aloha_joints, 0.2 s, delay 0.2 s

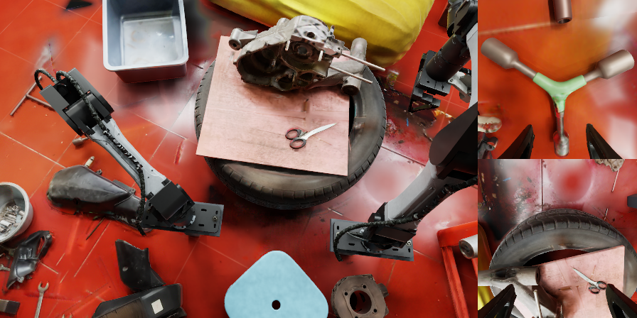R joints -9 107 105 -89 0 98, 337 -299 403, -1 1 -100, -96 29 1, 92. L joints 52 153 96 -23 -3 -13, 289 632 49, 7 16 -98, 91 -42 -1, 55. Camera -142 80 1066, 36 4 -93, 12 -99 0
[0.902, 2.668, 1.673, -0.406, -0.045, -0.222, 0.59, -0.154, 1.867, 1.837, -1.553, -0.008, 1.710, 0.99]

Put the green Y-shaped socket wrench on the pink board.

[0.901, 2.715, 1.681, -0.382, -0.046, -0.222, 0.59, -0.154, 1.867, 1.837, -1.552, -0.008, 1.710, 1.00]
